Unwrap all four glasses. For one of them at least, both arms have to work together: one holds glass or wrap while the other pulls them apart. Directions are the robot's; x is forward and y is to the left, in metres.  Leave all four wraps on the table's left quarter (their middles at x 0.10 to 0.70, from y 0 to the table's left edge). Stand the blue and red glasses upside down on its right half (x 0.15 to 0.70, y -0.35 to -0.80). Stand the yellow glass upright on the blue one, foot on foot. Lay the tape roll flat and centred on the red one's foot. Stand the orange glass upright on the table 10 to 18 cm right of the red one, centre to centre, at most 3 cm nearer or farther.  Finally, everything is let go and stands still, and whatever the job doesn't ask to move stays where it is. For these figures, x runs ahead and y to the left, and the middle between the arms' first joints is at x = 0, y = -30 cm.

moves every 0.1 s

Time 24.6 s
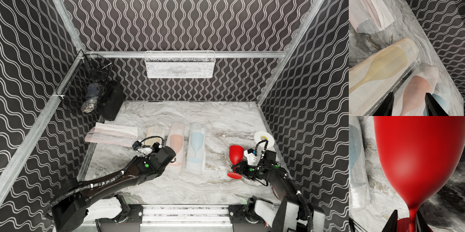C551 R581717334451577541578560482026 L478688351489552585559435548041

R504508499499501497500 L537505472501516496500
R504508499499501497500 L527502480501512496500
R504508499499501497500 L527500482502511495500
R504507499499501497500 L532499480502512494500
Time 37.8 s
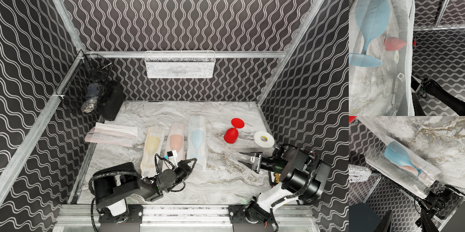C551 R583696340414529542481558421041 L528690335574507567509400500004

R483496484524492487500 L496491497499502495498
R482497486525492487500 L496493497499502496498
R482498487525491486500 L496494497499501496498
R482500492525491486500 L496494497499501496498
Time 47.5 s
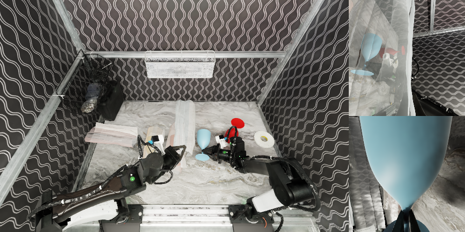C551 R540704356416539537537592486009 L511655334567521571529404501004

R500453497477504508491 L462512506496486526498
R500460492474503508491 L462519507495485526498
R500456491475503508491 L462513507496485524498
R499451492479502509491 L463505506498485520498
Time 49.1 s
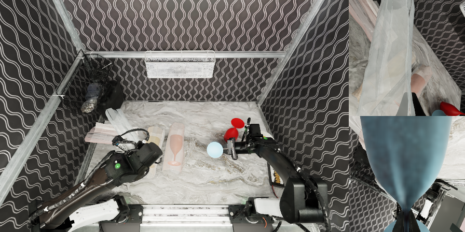C551 R552685346412546516508547412009 L463661339486558580563442552003

R505482487484503514491 L450501501499480507498
R505482486484503515491 L449504500499480507498
R504482487485503515491 L452508499498481508498
R504482487485504515491 L457521499498483510498
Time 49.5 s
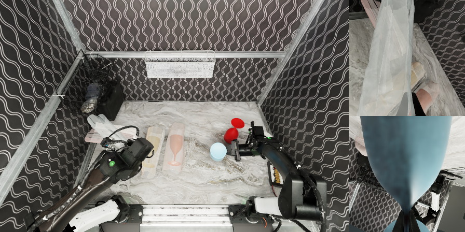C551 R555685343410541514500533406009 L450663340472559576552443564003

R503482487486504516491 L463530499497485510498
R504483487486505517491 L471535499497488508498
R504485486485506517491 L479535500499491506498
R504487484484506518491 L486536501500493505498
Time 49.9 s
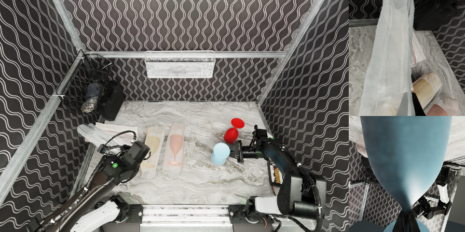C551 R558685341408535516491521403009 L442676339461560569547448572003

R504486484484506518491 L490536502500495505498
R504494485485505515491 L490536503501495504498
R503501485485505512491 L490536503501494504498
R502505485486504510491 L491536503501494504498
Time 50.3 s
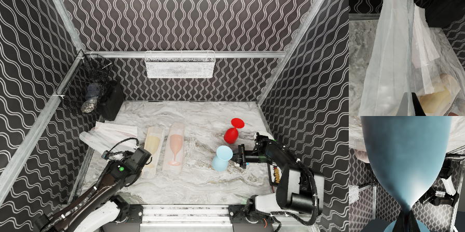C551 R561688338406531516485507401009 L440690338458561567546452574003

R501506488490503508492 L492533503501495503498
R499504492494502506492 L493529503502495503498
R498503494496501505492 L493524503502495503498
R498501496497501504492 L494518503502496503498
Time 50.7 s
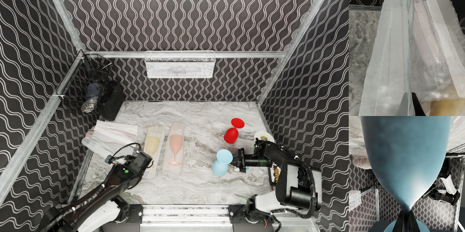C551 R561693336406530515484501401009 L440701338456562565545452576003

R499501497498501503492 L493514503502496504498
R499500497498501503492 L492511502501496504498
R499500498498501503492 L492506501501496504498
R499501498497501503492 L492502500500497504498
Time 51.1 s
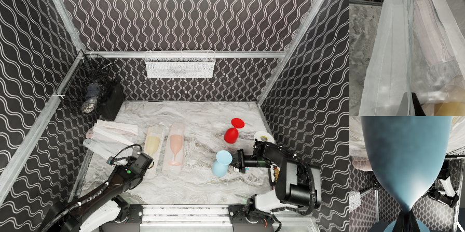C551 R562695336406531515485502401009 L440704339456561565544451575003

R499502498497501503492 L492499499500497504498
R498502497497502503492 L492499498500497505498
R498504497497501503492 L492500497499497505498
R499504497498501503492 L492500497499497505498
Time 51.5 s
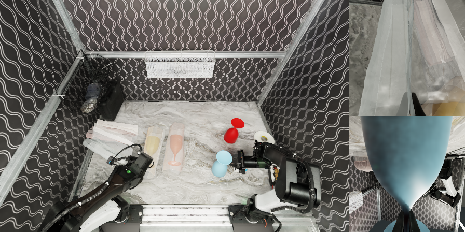C551 R562696336406529517483501401009 L440704340456561566543450575003

R498504497 L492500497499498505498
R498503497 L492500497499498505498
R498503497 L492500497499498505498
R499503496 L491501496498498506498
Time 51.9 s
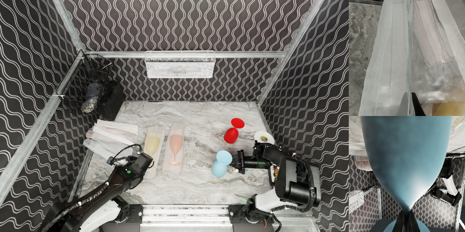C551 R562696336406528517482501402009 L440704340456561566543450575003

R499503496 L491501496498498506498
R498503497 L491501496498498506498
R498503496 L491501496498498506498
R499503497 L492500497498497506498
R499503496 L492501497498498506498
R499503496 L492499497499498505498
R499503496 L493499497499498504498
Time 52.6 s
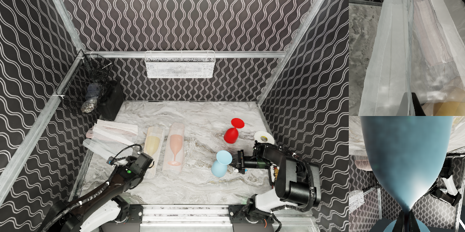C551 R562696336405528517482501402008 L440705340455561566543451575003

R499503496 L493499497499498504498
R499503496 L493500497498498505498
R499503496 L493500497499498504498
R499503496 L493499497499498504498
R499503496 L493499497499498504498
R499503496 L493500497499498505498
R499503496 L493500497498498505498
R499503496 L493499497499498504498
R499503496 L493499497499498504498
R499503496 L493499497499498504498
R499503496 L493500497498498504498
R499503496 L493500497499498504498
R499503496 L493500497499498504498
R499503496 L493500497499498504498
R499503496498499499540 L493500497498498504540
R499503496498499499540 L493500497499498504540
R498502496498499500539 L494499497499498504525
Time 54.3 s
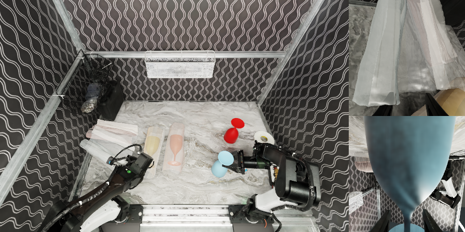C551 R562697336406530517483502401050 L439704340454560566543451575042

R498498496497500502513 L494499497499498504500
R497497496497500502506 L494500497498499504500
R497496496496500502500 L495500497499499503500
R497496495496500503500 L495500497499499503500
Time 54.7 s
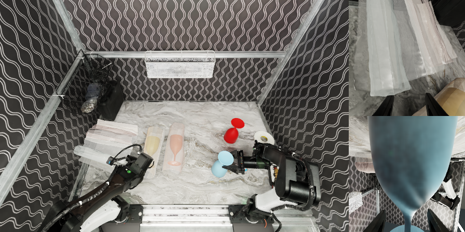C551 R562698336406530517483503401059 L439704340454560565543451576042

R497495495496500503500 L495500497498499503500
R510493494496508503500 L506491492498504503500
R523491492496515503500 L516481486498510503500
R523490492496516503500 L517479487499510503500
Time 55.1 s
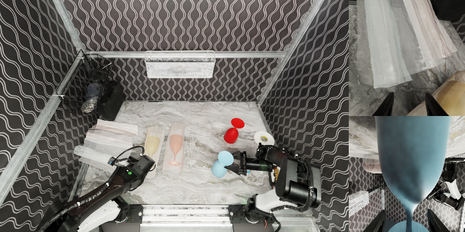C551 R567699336408531526474502404059 L443703337458561568549453573042

R524487491497515503500 L518470488500511504500
R524486490497515503500 L517469486498511507500
R524487490497515503500 L516470486498511507500
R523487495499508497500 L514467487497511510500
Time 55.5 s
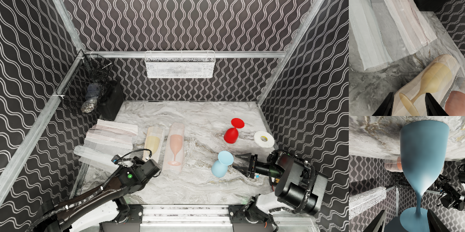C551 R578697336415532542457504410059 L451694335469560574560452564042

R521488501502499491500 L512465487495512514500
R517488504502496491500 L509470490495510514500
R517490509502493489500 L510474490495512517500
R514493509501490487500 L511478489495514519500
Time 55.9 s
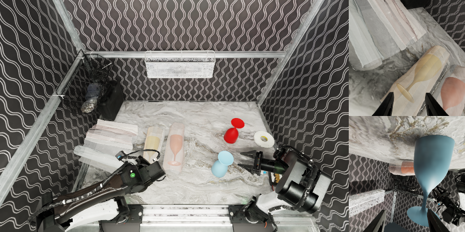C551 R585696339419541541462515409059 L458686332473560575572461557042

R516493513502487484500 L517487488494517521500
R516493514503486482500 L518494489494518521500
R515494513503485482500 L517504489494519522500
R515495512502485482500 L519508490494520521500
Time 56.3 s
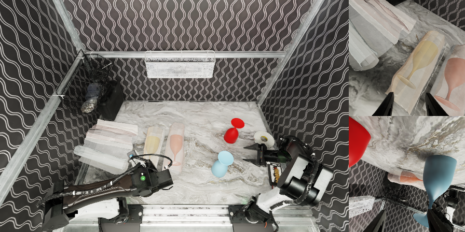C551 R592696346424556534479528406059 L465686328477561576588479543042

R516496512502485481500 L521510491495520521500
R516496512502485481500 L523511491495521520500
R517495512502485480500 L524516491494521520500
R517495512503484480500 L525520491494521520500
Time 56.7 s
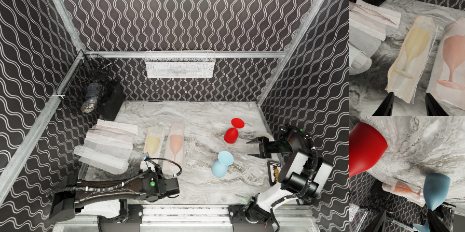C551 R598696353434570527501536407059 L473691326482561577597497525042

R517496511503485481500 L524528490493521520500
R517497511502485481500 L525534489493521519500
R511497506501489486500 L518528491494516515500
R511496506501489486500 L519529491494515513500
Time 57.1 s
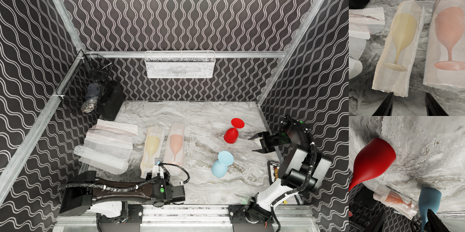C551 R604696358446581523520539410059 L480700323486562577599514507042

R512496507502488486500 L521532491494516513500
R512495509502489487500 L518531492494515512500
R513495511503488485500 L512521494495510509500
R516495513504487483500 L507509496497506504500
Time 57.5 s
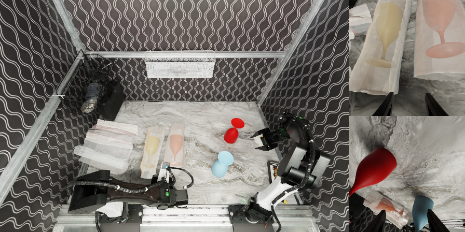C551 R608696362456588520536537414059 L484707322489564576597523495042

R519494517505485480500 L504503496498504503500
R521494519506484479500 L502503496498503503500
R522495519506484478500 L500503496498502504500
R523496519506484478500 L499503497498502504500
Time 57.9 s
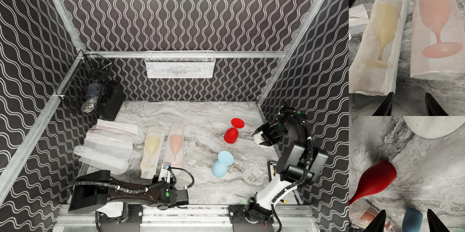C551 R615696368472594520555533423059 L486707322490564576597523493042

R524495521506484477500 L499503497498502504500
R525495522507484477500 L499502497498502504500
R525494524507483476500 L499502497498501504500
R525493524508483476500 L498502497498501503500
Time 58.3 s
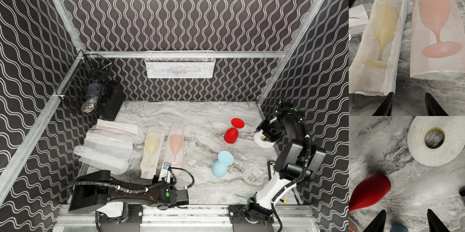C551 R621696374490597523573523435059 L486707322490564576597523493042

R524492524508484477500 L498502497498501503500
R522492522507486480500 L498502497498501503500
R519492520506488483500 L498502497498501503500
R513493514504492488500 L498502497498501503500
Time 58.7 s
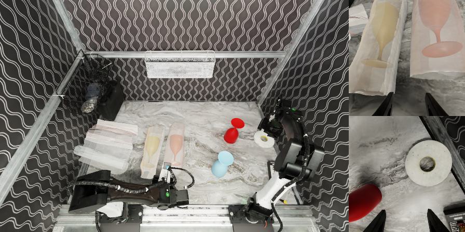C551 R627696379504596528584512447059 L486708322490564576597523493042

R510493513504493490500 L498502497498501503500
R508493512504494491500 L498501498499501503500
R507493512504494491500 L499501498499501503500
R506494511503494492500
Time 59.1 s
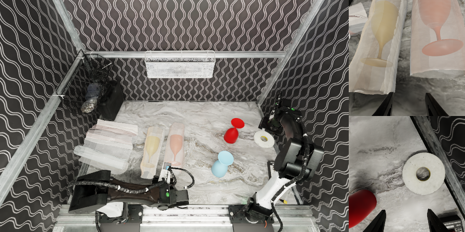C551 R630695382511594532588506452059 L485708321490565575597524492042

R506496510503494492500
R506497509503494493500
R504498507502495494500
R502499504501497497500
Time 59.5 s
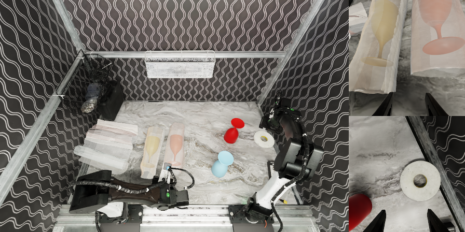C551 R632695384516592535590501456059 L485708321489565575596526492042

R500499503
R499499502
R498499501 L501498500
R498499501 L501498500
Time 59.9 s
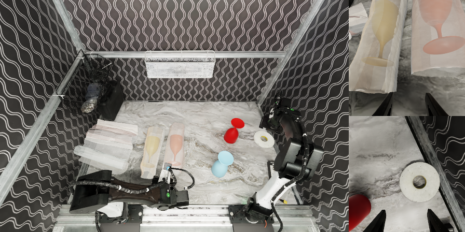C551 R633694385516592535590501457059 L485708321489565575596526491042

R498499501 L501499500
R498499501
R498499501
R498499501
R499499501
hold
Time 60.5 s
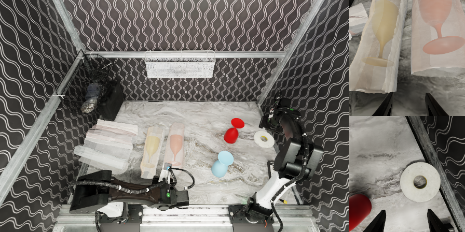C551 R632695385516592535591501457059 L485708321489565575596526491042

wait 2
R502513504 L503509505
R504527508 L505519510500501499500
R504531509 L505521511
R505537510 L503523515500502500500
